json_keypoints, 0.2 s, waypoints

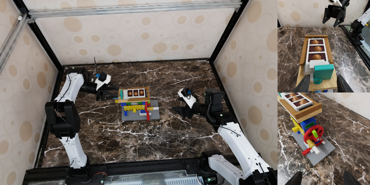R 272 -178 200, 56 65 -51, 75 -66 0, 61. L 341 131 236, -11 -96 -26, -99 10 6, 43. Camera -113 46 927, 54 -4 -84, -7 -100 0
{"right": {"points": [204.5, -256.1, 261.9, 241.3, -151.7, 200.2, 302.6, -205.2, 200.0]}, "left": {"points": [354.4, 246.3, 267.8, 309.4, 134.6, 238.1, 372.3, 128.2, 234.3]}}

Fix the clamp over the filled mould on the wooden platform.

{"right": {"points": [204.7, -256.1, 262.0, 241.1, -151.4, 200.4, 303.1, -205.3, 200.1]}, "left": {"points": [350.2, 253.0, 276.5, 306.4, 140.5, 247.8, 369.0, 135.1, 242.5]}}
